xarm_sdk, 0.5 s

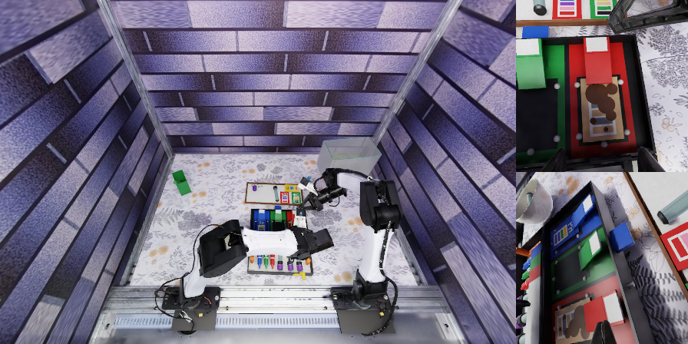R 337 -128 72, -18 81 -56, 77 -24 -59, 0. L 214 -94 75, 64 -11 -76, -12 -99 4, 56. Camera -143 68 886, 65 0 -76, 0 -100 0
right.set_servo_cartesian([336.7, -128.5, 71.9, -133.4, -35.6, 41.4])
right.set_gripper_position(0)
left.set_servo_cartesian([214.4, -93.7, 75.2, 176.9, -40.3, -4.7])
left.set_gripper_position(500)

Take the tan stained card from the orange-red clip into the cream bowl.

right.set_servo_cartesian([336.0, -128.5, 71.4, -133.3, -35.5, 41.4])
right.set_gripper_position(2)
left.set_servo_cartesian([218.3, -103.0, 63.4, 180.8, -40.9, -5.3])
left.set_gripper_position(505)
